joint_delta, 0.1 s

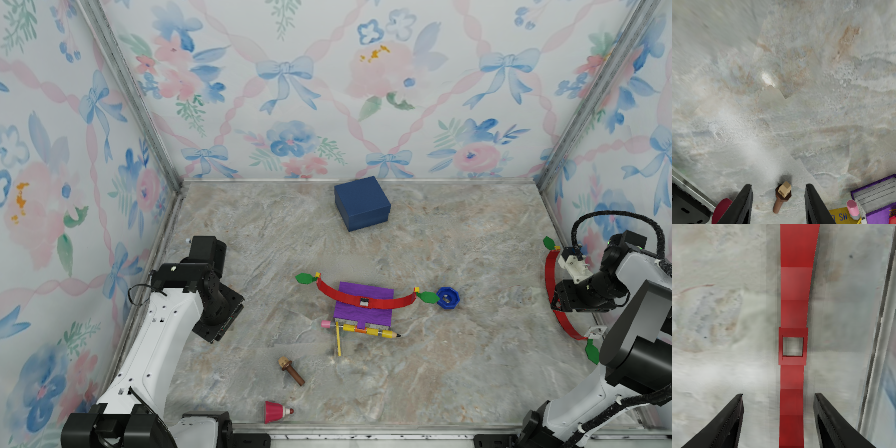R joints -32 99 67 -50 -8 -32, 295 -462 55, 18 4 -98, 1 -100 -4, 51. L joints -1 68 56 -67 0 -60, 218 300 124, 16 -1 -99, 85 -51 14, 37. Camera -119 70 881, 62 0 -78, 0 -100 0

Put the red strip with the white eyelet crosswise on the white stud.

R490494491546496503501 L500500500500500500501
